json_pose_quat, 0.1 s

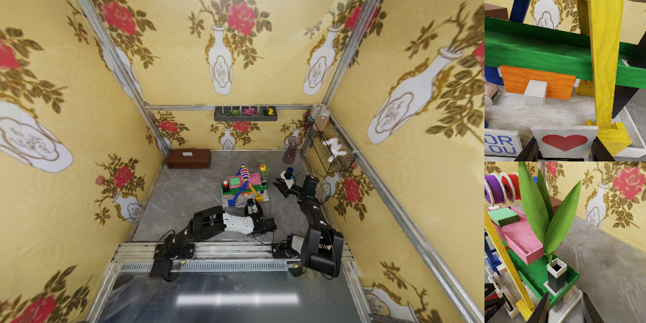R 307 -245 196, 62 74 -24, 77 -63 5, 30. L 242 -107 69, 96 10 -24, 15 -97 18, 47. Camera -134 -53 893, 65 0 -76, 0 -100 -1
{"right": {"position": [0.307, -0.245, 0.196], "rotation": [0.245, -0.704, -0.352, -0.566], "gripper": 0.030}, "left": {"position": [0.242, -0.107, 0.069], "rotation": [0.024, 0.781, 0.113, 0.614], "gripper": 0.047}}

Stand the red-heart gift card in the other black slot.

{"right": {"position": [0.307, -0.245, 0.195]}, "left": {"position": [0.243, -0.108, 0.064], "rotation": [0.026, 0.778, 0.113, 0.618], "gripper": 0.002}}
